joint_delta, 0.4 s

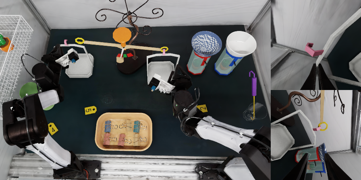R joints 42 88 35 46 40 -67, 377 -112 200, 100 3 -9, 10 -31 95, 40. L joints 16 109 49 59 15 71, 511 406 190, 100 1 0, 0 -34 -94, 4. Camera 9 0 876, 39 7 -92, 2 -100 -7

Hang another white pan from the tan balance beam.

R409385641014325500501 L500500500500500501496
